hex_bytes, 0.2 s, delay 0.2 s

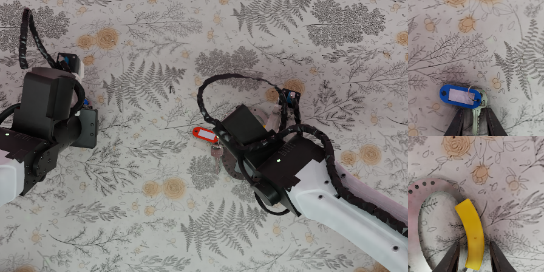R 118 738 130, 11 94 31, 95 -1 -30, 34. L -213 738 200, 5 88 46, 99 0 -11, 26. Camera 753, 1 98 21, 100 -1 0

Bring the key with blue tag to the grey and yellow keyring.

80880E8047EA80A7F8AC97FF8127FD7FB80A814C55
